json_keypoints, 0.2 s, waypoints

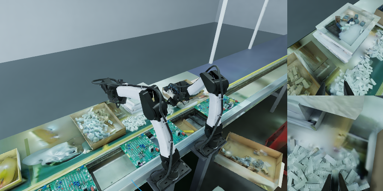R 432 -200 51, 71 17 -68, 33 -94 10, 10. L 498 154 187, 54 -52 -67, -70 -72 0, 27. Camera -310 550 824, 67 -48 -56, -58 -82 0
{"right": {"points": [346.3, -221.2, 132.3, 427.0, -186.4, 49.3, 436.7, -214.3, 52.3]}, "left": {"points": [433.8, 216.8, 267.0, 481.6, 137.5, 187.1, 514.6, 171.5, 187.2]}}

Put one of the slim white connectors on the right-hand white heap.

{"right": {"points": [346.1, -221.4, 116.8, 424.8, -188.9, 31.3, 432.3, -211.7, 33.0]}, "left": {"points": [433.8, 216.8, 267.0, 481.7, 137.6, 187.1, 514.6, 171.4, 187.2]}}
